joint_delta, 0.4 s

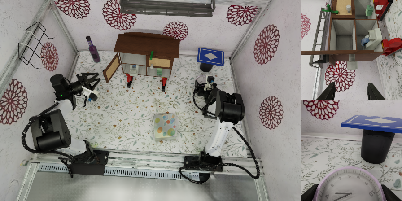R joints -9 124 41 71 -18 -2, 486 -330 63, 98 15 -16, 15 -99 -1, 81. L joints 22 86 39 34 70 103, 373 282 214, 65 -75 -7, -4 6 -100, 45. Camera -122 -21 935, 46 1 -89, 5 -100 1

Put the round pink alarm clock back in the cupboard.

R733330410425802549488 L500500500500500500501
